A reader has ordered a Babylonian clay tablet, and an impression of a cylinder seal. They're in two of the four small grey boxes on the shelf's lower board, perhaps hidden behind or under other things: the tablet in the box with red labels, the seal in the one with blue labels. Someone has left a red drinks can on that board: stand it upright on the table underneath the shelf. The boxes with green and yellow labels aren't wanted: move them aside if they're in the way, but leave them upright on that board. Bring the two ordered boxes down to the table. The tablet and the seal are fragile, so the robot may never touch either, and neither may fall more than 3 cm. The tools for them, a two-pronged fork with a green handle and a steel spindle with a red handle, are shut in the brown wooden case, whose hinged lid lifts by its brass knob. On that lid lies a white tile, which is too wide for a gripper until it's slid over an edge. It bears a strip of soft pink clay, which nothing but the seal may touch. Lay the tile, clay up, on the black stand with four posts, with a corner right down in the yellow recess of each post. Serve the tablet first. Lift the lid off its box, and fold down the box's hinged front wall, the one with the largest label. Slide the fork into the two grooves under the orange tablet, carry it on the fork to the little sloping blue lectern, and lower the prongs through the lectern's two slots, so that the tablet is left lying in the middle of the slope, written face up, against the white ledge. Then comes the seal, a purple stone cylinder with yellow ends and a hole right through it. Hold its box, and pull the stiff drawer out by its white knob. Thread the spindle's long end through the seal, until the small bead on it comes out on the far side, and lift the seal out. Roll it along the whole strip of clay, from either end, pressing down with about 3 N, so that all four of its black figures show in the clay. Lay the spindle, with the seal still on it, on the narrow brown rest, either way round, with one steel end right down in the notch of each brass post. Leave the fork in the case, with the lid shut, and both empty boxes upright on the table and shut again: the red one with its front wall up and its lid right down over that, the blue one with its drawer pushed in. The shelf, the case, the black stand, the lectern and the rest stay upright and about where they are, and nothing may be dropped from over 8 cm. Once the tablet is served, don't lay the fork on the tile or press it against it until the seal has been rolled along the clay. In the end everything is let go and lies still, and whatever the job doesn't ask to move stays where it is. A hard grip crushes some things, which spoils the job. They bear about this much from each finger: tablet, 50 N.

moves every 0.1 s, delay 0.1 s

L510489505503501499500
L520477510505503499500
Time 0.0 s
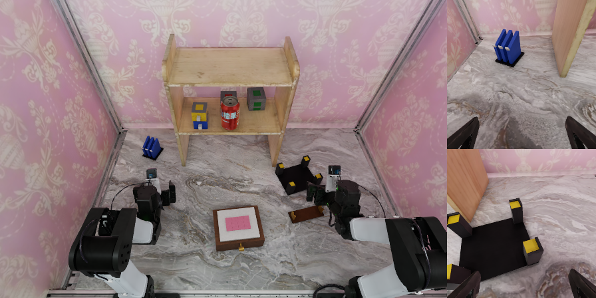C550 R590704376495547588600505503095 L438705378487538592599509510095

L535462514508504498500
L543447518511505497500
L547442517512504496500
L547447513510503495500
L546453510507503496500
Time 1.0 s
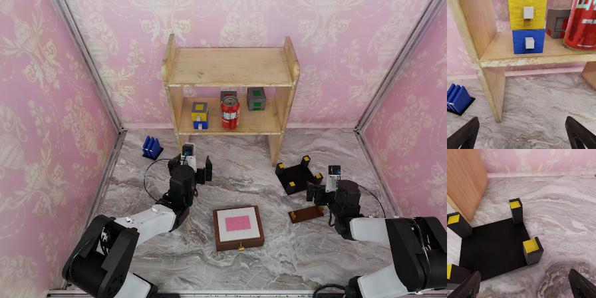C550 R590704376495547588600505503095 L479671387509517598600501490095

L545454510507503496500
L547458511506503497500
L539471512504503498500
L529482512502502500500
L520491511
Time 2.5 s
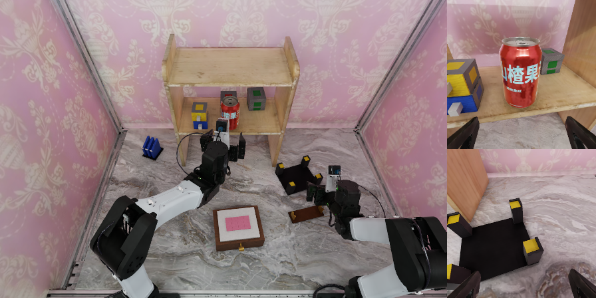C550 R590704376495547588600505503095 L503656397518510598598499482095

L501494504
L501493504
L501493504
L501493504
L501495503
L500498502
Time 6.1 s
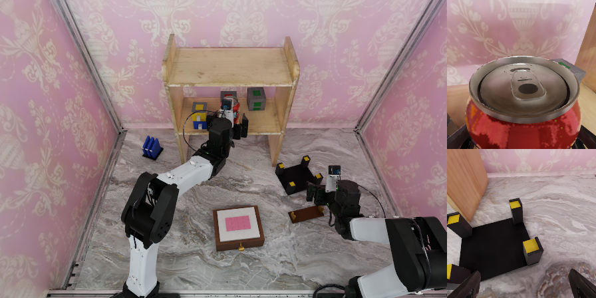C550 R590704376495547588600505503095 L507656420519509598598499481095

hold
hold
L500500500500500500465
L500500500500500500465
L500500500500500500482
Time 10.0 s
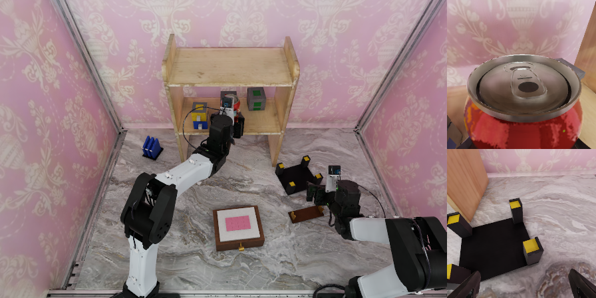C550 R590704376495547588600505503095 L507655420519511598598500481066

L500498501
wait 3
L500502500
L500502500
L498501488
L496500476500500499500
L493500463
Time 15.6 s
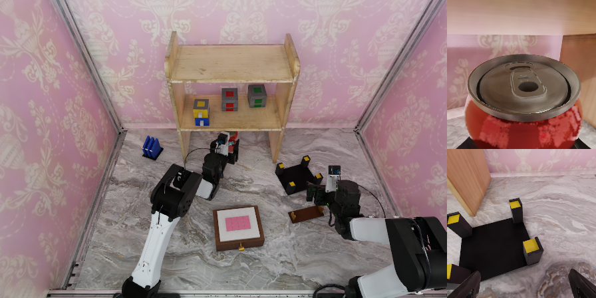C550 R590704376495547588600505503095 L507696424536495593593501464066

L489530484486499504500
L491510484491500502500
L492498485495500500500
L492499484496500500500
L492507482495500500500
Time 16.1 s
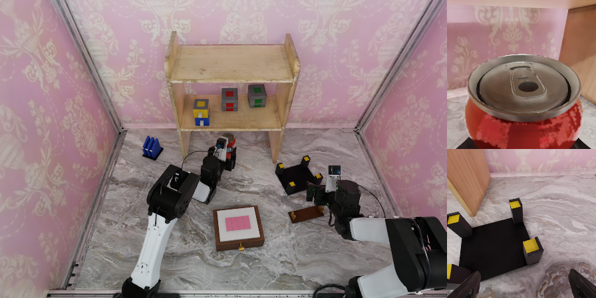C550 R590704376495547588600505503095 L505700420536505593593501464066

L493515484494500500500
L494520485494500500500
L495520487495500500500
L495518487496500500500
L496518490497500499500
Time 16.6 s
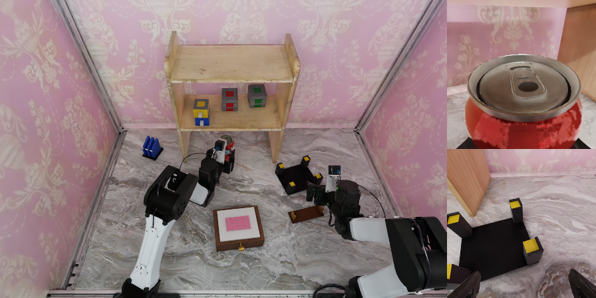C550 R590704376495547588600505503095 L503702417536508593593502464066

L497520492497500499500
L498523494497500499500
L498526494496500500500
L498528493494500500500
L498530493494500501500
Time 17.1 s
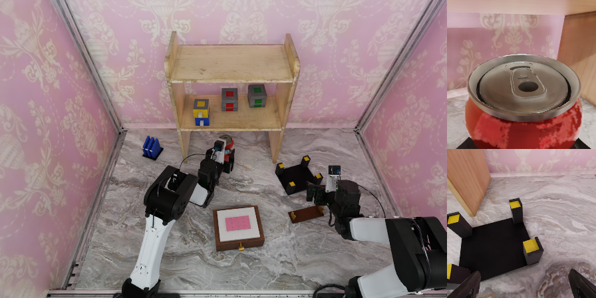C550 R590704376495547588600505503095 L503700417536504593593501464066

L497532493493500501500
L497532494493500501500
L497532493493500501500
L498531493493500501500
L498526494494500501500
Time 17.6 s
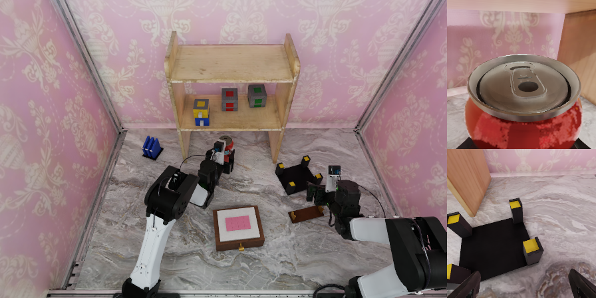C550 R590704376495547588600505503095 L503704416536507593593500464066

L499515497496500501500
L499503499
L500498500
L500498500
L500498500
L500498500
L500498500
L500498500
L500498500
L500498500
L500497500
L500497500
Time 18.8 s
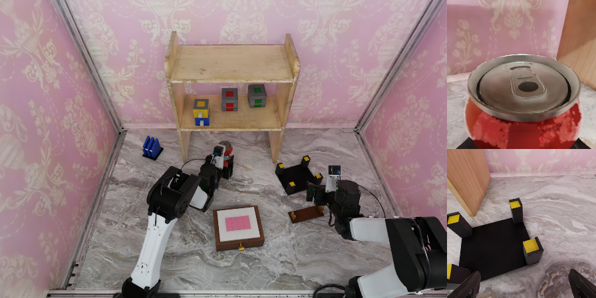C550 R590704376495547588600505503095 L502709415536511593593500464066

L500497501
L500496501
L500495501
L501495501
L501495501
L501495501
L503495508
L506496515
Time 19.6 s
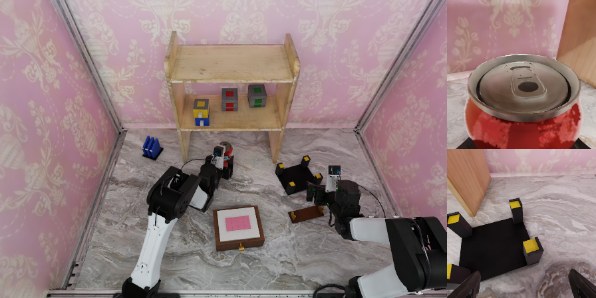C550 R590704376495547588600505503095 L502709415536512593593500464066

L509495523
L510498526
L506508519
L504523515496500502500
L503535513494500503500
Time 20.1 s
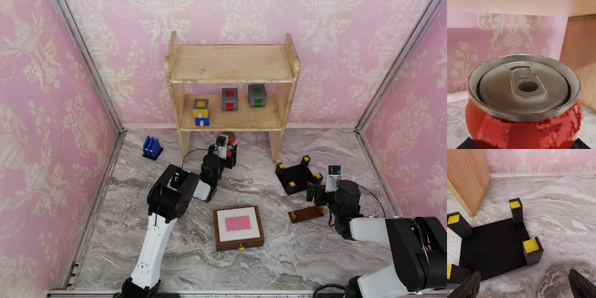C550 R590704376495547588600505503095 L506699423536504593593499464066

L503537514494500503500
L502533513495500502500
L501526509496500502500
L501524508497500502500
L501524508497500501500
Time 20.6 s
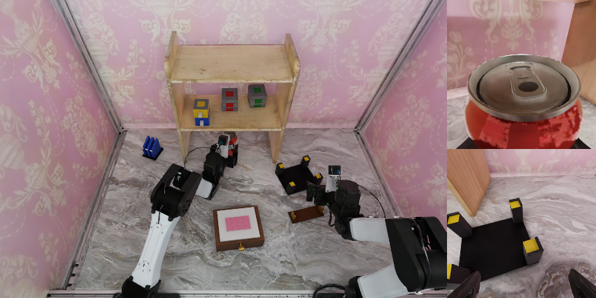C550 R590704376495547588600505503095 L507704426536507593593500464066

L501526509497500501500
L501529509497500502500
L500528507496500502500
L499526505496500502500
L499523503497500501500
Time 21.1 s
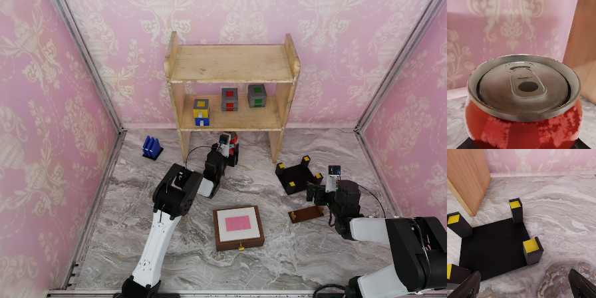C550 R590704376495547588600505503095 L508706428536507593593500464066

L499521503
L499520503
L499518502
L499511501
L500502501
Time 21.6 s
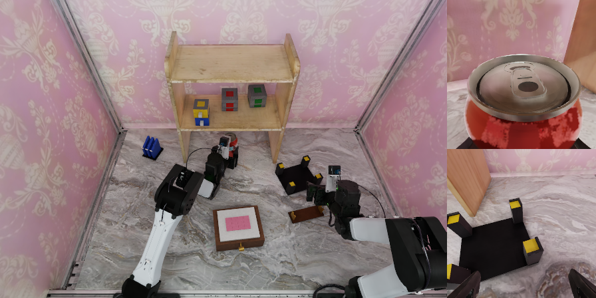C550 R590704376495547588600505503095 L508710428536510593593500464066

hold
L500502500
hold
hold
hold
hold
hold
L499502499
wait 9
R492495497498500500460 L500502500499500501521
R483490494495499500460 L500502500499500501521
R472487487491499500460 L500504499498500501513
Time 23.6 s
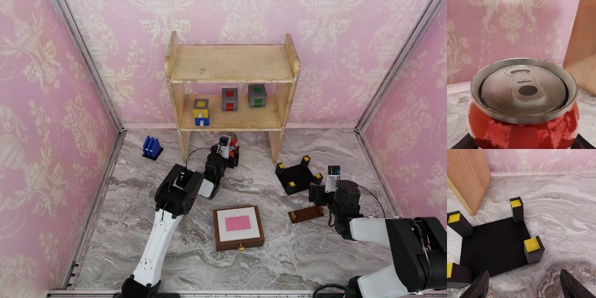C550 R589704375494549587600505504067 L508709429536507593593499464079

R467484483488500499460 L500509499496500502500
R476492484488501499460 L500510499496500502500
R479502478484503498478 L498507494497500502500
R479508473480504498494 L496504488497500501500
R477506472481503498500 L495501485
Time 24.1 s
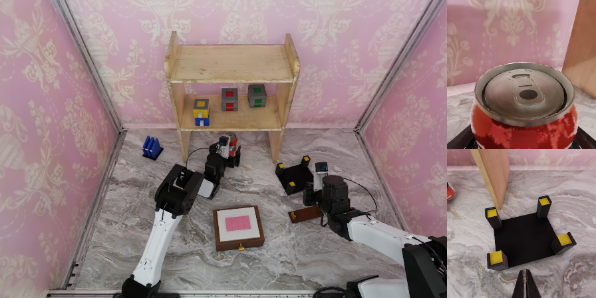C550 R574699369490560580600505508002 L507711428536509593593500464086

R475500472482502498500 L494490482
R477500470482503497500 L494474482504500498500
R479501471482504497500 L495466483506500497500
R478500470482504497500 L495466481506500497500
R478502469481504496500 L494469478505500498500
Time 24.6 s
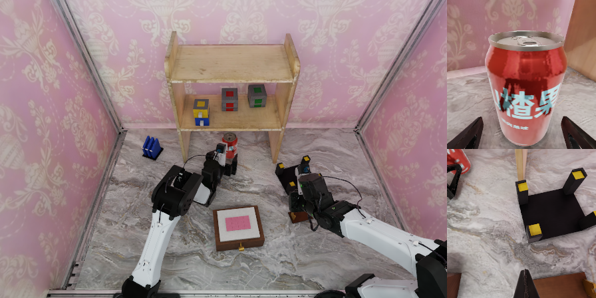C550 R562697361488572568599506510002 L504713421536513593593500464086

R479504470481503495500 L494474477504500498500
R479506468480503495500 L493473476504500498500
R480506467480503494500 L493472475504500498500
R481504469482503495500 L493473476504500498500
R480503468482502495500 L493474474501502495500
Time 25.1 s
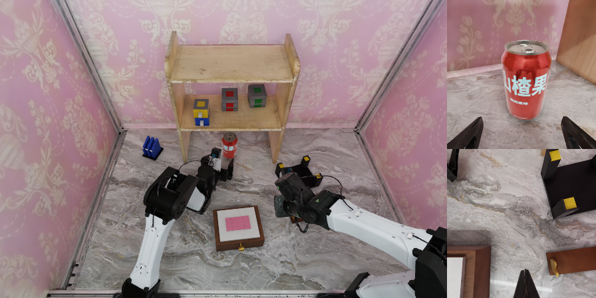C550 R549696351489585552599507511002 L499708411536513593593500464086

R479503466480502494500 L494478471497504493500
R479503468481502495500 L494482471495505492500
R480506464479501494500 L496486471491507489500
R483510459477501492500 L495493470487509487500
R485508461479501492500 L493499467483510486500
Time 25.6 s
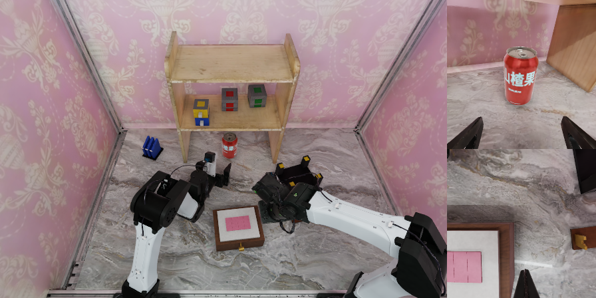C550 R536696340492594532599505511002 L496703399542516589591489459086

R487506466482501493500 L494501466481511486500
R497503476487502495500 L496502464480512485500
R503501484491502496500 L497503463480513485500
R506501490494502496500 L497504461479513485500
R506501492496501496500 L497505461479514485500
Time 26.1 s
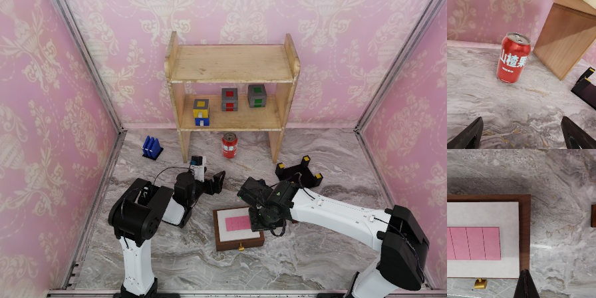C550 R531697333495598519599503510002 L491702387555525580582465455086

R505501494497501496500 L498504460479514485500
R504501495497500497500 L498504459479514484500
R503501495497500497500 L498505458478514484500
R502501497 L498504457478514485500
R501501498 L499503458479514485500
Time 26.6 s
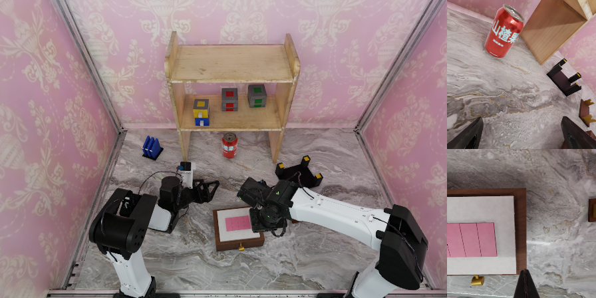C550 R532697332497599517600501509002 L487702375570530565567440456086

L499503457479514485500
L499503458479514485500
L498503458480514486500
L498501459481514486500
L499501459481514486500
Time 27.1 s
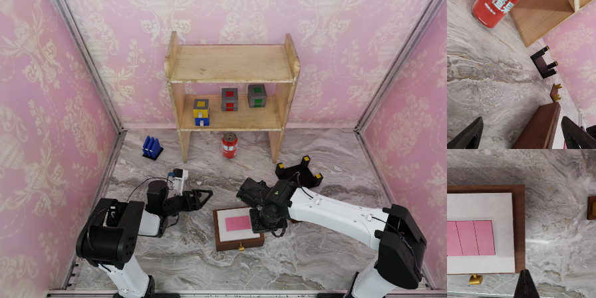C550 R532697332498599516600500509002 L484703364581530551552423463086

L499501459481513486500
L499501459481513486500
L498500460482513487500
L498500461482513487500
L498499461483512487500
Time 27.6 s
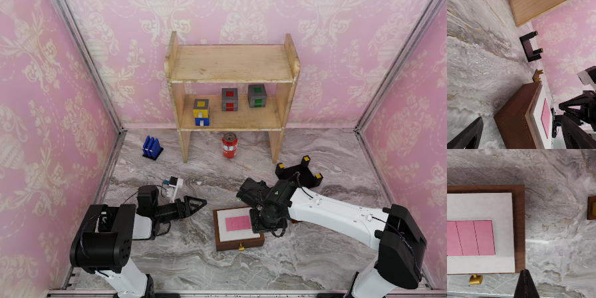C550 R532697332498599516600500509002 L481703352591525534534409476086

L499499461484512487500
L499498462485512487500
L499497465486511487500
L500495473489509489500
L500495475490508490500
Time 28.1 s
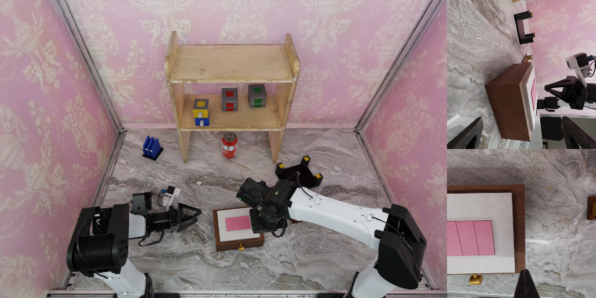C550 R532697332498599516600500509002 L478703343596518522522403487086

L501497475489507490500
L501497476488506490500
L501496475488505491500
L501494476489504491500
L500493477490503491500
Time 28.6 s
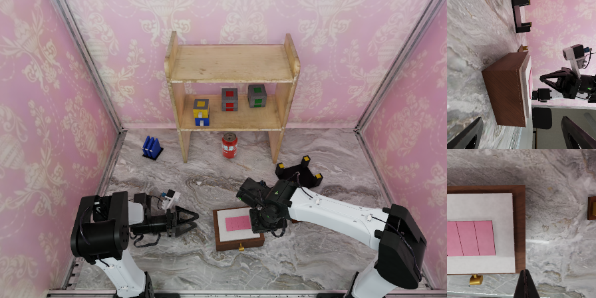C550 R532697332498599516600501509002 L477704339598515514516402493086

L501491477489502491500
L502490482491501492500
L502487486493500493500
L502488492494499494500
L502489495493499495500
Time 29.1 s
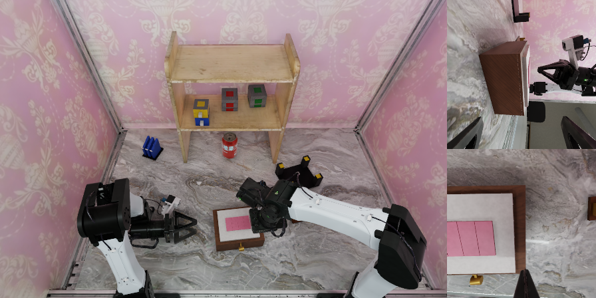C550 R532697332498599516600501509002 L477704334599511510512401495086

L502490496493498496500
L502491496492498496500
L502493496493499496500
L502494495493499497500
L501495496494500498500
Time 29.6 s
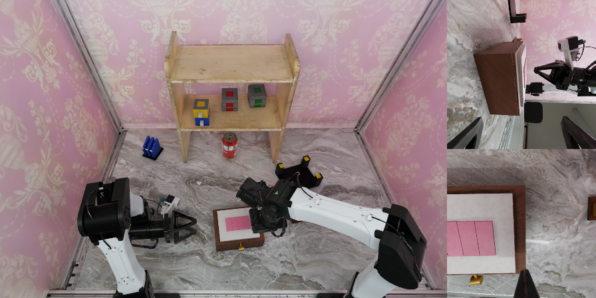C550 R532697332498599516600501509002 L477703334599509511509400498086

L501498497496500499500
L500499498
hold
hold
hold
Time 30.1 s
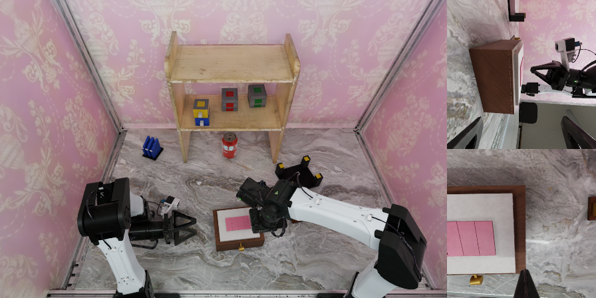C550 R532697332498599516600501509002 L477702333599508511508400502086

L500502500
L500502500
R500504508 L500502500500500500467
R499507515500499500500 L500502500501500501467
R499507515 L500501500501500501483
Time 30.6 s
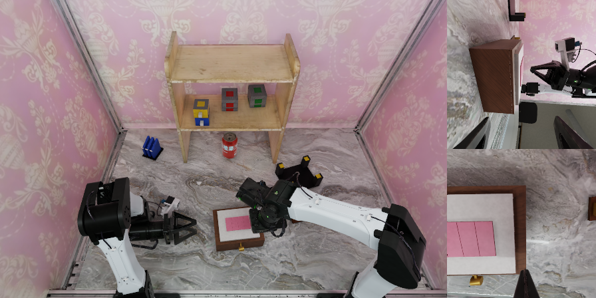C550 R532697332498599516600500509002 L477702333599508511508400502062

R499508516
R499506514
R498506513
R499506512
R499504510501498501500
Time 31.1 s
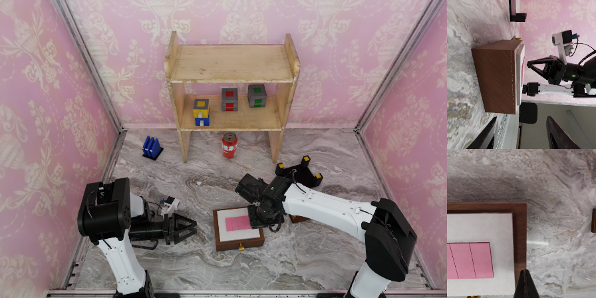C550 R532701337498599516600500510002 L477702333599508511508400502053

R499505507
R499506505
R499509503
R501510502
R503509501
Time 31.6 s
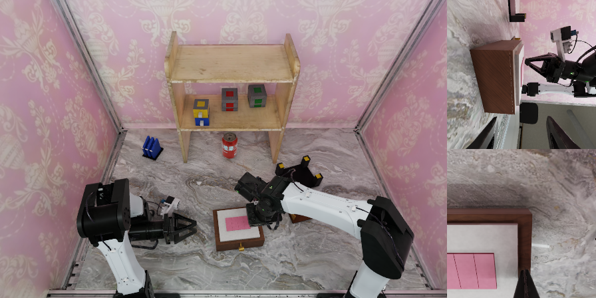C550 R530703340496598517599502511002 L477702333599508511508400502053

R504508499
R505507498
R506507498
R506507497
R506507497
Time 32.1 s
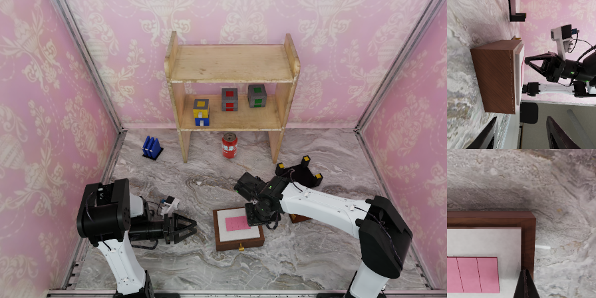C550 R529703340496598518599502511002 L477702333599509511508400502053

R506506498
R504503500
R502501500
hold
hold
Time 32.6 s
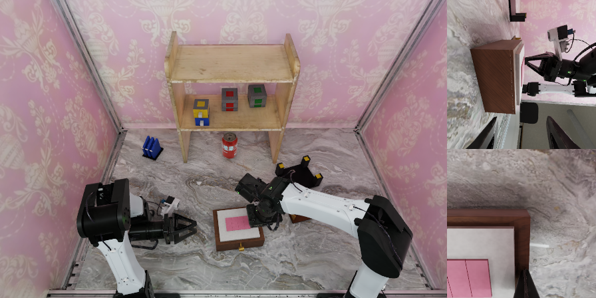C550 R531704339497599516599501511001 L477702333599509511508400502053

hold
R497500499
R494500499
R489500499
R484498499
R478498498
R475498497
R480498498
